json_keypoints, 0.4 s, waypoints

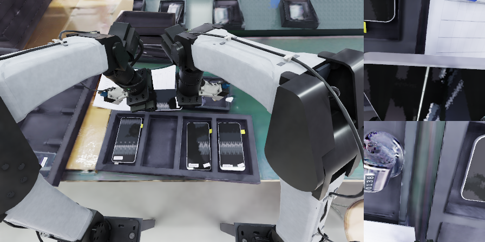R 372 13 91, 14 8 -99, -98 -9 -15, 7. L 377 127 100, 21 -26 -94, 97 16 17, 77. Camera 50 2 551, 48 4 -88, 4 -100 -3
{"right": {"points": [355.5, 3.3, 209.2, 385.3, 14.7, 92.8, 358.7, 12.2, 88.8]}, "left": {"points": [351.4, 159.0, 212.9, 423.6, 135.0, 108.3, 329.8, 119.7, 91.6]}}

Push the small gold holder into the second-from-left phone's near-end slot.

{"right": {"points": [349.9, 13.2, 209.9, 369.9, 35.8, 93.4, 350.1, 33.4, 91.2]}, "left": {"points": [351.9, 158.9, 213.1, 415.9, 133.2, 107.1, 338.4, 120.6, 93.3]}}
